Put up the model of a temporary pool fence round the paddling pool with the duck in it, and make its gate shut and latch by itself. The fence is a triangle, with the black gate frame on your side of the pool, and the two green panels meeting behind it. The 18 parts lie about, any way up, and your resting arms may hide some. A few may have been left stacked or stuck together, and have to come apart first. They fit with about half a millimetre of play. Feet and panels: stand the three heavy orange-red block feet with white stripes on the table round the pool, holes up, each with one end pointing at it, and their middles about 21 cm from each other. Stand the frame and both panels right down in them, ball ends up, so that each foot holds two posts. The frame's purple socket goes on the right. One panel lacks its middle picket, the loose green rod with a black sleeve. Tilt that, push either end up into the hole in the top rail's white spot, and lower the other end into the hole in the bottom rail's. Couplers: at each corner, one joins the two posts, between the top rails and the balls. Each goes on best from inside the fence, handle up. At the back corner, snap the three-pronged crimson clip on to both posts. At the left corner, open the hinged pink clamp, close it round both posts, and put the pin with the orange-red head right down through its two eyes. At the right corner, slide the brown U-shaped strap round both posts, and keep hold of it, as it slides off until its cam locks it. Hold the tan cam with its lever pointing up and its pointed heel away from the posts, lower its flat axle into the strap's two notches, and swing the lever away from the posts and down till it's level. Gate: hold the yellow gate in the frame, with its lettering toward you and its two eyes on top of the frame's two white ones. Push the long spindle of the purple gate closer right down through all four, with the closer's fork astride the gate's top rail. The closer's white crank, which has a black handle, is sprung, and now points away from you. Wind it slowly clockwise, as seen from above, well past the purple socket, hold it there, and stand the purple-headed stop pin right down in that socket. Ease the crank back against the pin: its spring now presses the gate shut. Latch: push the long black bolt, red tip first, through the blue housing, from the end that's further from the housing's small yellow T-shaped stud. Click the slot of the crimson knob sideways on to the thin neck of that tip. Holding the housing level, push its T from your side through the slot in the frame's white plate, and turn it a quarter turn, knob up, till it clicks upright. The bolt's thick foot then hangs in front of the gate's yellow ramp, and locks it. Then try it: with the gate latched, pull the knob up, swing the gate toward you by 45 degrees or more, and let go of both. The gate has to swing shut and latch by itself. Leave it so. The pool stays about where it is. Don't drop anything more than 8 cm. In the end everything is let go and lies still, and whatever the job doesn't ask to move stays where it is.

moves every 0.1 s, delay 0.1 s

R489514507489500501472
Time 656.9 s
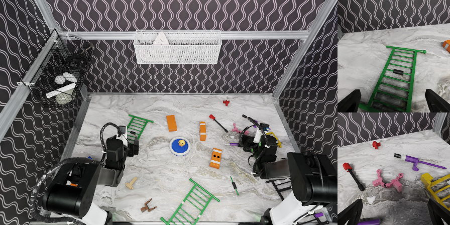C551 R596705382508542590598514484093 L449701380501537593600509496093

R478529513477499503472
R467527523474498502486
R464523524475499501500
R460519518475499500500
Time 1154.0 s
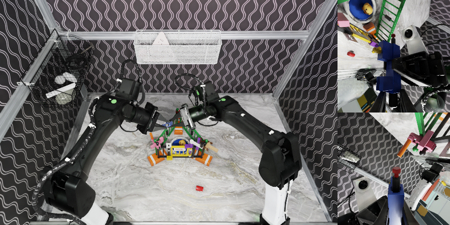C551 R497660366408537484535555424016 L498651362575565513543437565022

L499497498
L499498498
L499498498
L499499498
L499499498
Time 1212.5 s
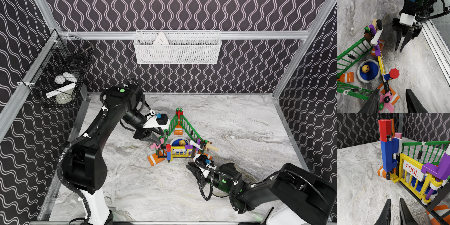C551 R517698342423525558561500580013 L491666352569570481473500404039

hold
R500497501
R499497500
R499497500
R499498500
R499498500
R499498500
hold
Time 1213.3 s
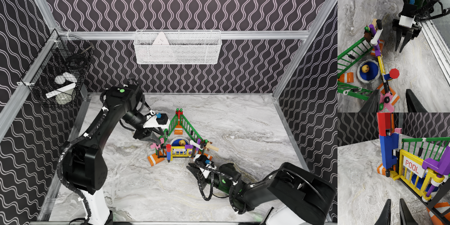C551 R517698342423525558561500580013 L491666352569570481473500404039

hold
hold
hold
hold
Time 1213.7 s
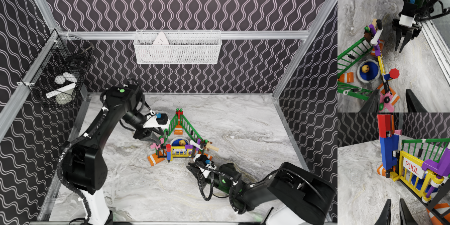C551 R517698342423525559561500580013 L491666352569570481473500404039

R518518483489500489536 L489487505505494499521
R536537466477499478536 L477474511510489497521
R536490471490499490519 L467463512514485496511
R526446483505500505500 L463455507517485496500
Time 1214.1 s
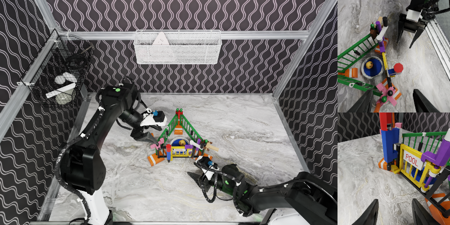C551 R523695337424532557561502580049 L485663356571570491483506402059

R516457491506500506500 L477466499512491497500
R507487494 L491481496507496498500
R502514496494499494500 L501493496
R500514498495499494500 L503497497
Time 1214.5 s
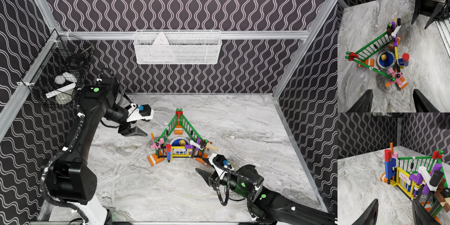C551 R527683335423522560561500579049 L479655357573568505491516402059

R500506498497499497500 L503497496
L503497496
L502497495
R499496500 L501497496
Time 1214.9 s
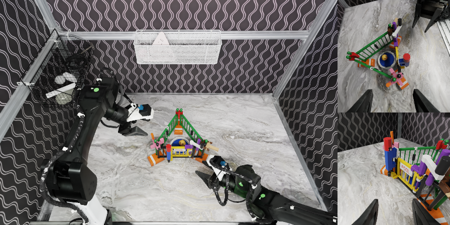C551 R527686334423526559561501579049 L479655358573568505491516402059

R499494501 L501498497
R499494501 L501499498
R499497501
hold
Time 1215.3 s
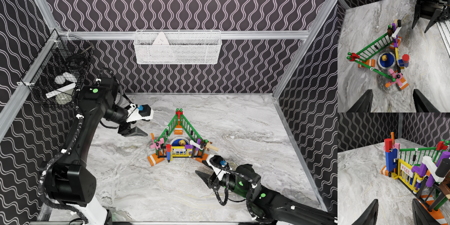C551 R527685334423526558560501580049 L479654357573568506492517402059

hold
hold
hold
hold
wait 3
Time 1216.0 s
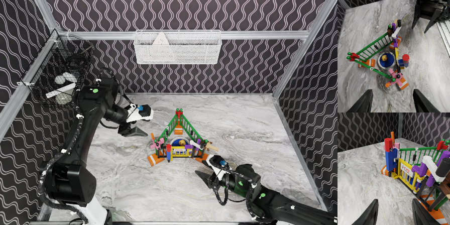C551 R527685334423526558560501580049 L479654357573568506492517402059

R500498500
hold
hold
hold
hold
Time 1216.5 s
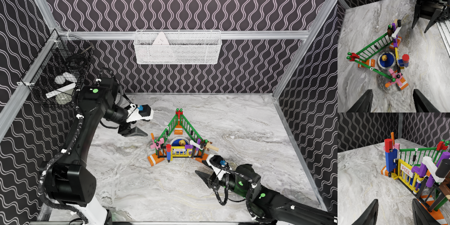C551 R527685334423526558560501580049 L479654357573568506492517402059

done
